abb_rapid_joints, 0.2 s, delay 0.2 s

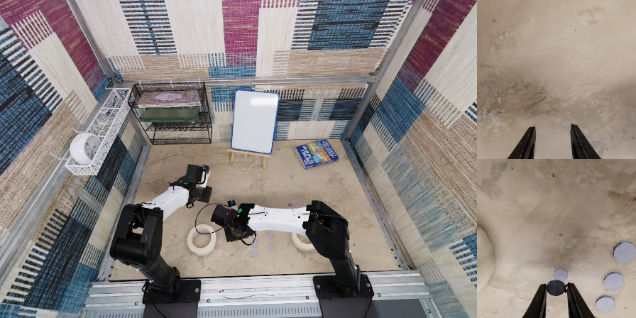R joints 67 117 85 -48 9 52, 193 73 44, 20 10 -97, 25 -97 -5, 18. L joints -14 93 54 -20 1 3, 371 212 67, 47 -14 -87, -29 -96 0, 37. Camera -120 55 908, 63 0 -78, -3 -100 -2
T_ROB_R: MoveAbsJ [66.6,117.2,85.2,-47.5,8.9,51.8], vmax, fine, tool0;
T_ROB_R: g_MoveTo 17.9;
T_ROB_L: MoveAbsJ [-13.8,93.5,53.8,-20.2,0.9,3.1], vmax, fine, tool0;
T_ROB_L: g_MoveTo 36.5;

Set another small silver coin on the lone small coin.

T_ROB_R: MoveAbsJ [66.6,120.2,84.3,-46.7,8.7,51.4], vmax, fine, tool0;
T_ROB_R: g_MoveTo 3.6;
T_ROB_L: MoveAbsJ [-13.8,93.1,53.6,-20.4,1.1,3.0], vmax, fine, tool0;
T_ROB_L: g_MoveTo 37.2;
